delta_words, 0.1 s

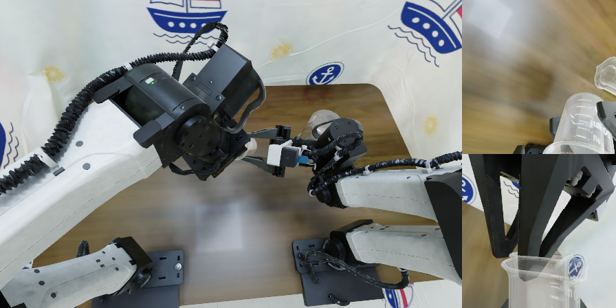R 43 423 224, -100 -2 8, 8 -57 82, 40. L 13 405 194, 28 93 25, 73 -37 57, 27. Camera 607, 4 90 44, 100 -5 0

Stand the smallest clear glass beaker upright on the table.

R down 4 away 2 tipnear 1 cw 1 close 40 L left 15 down 6 near 14 tipnear 3 ccw 1 tipleft 2 close 1
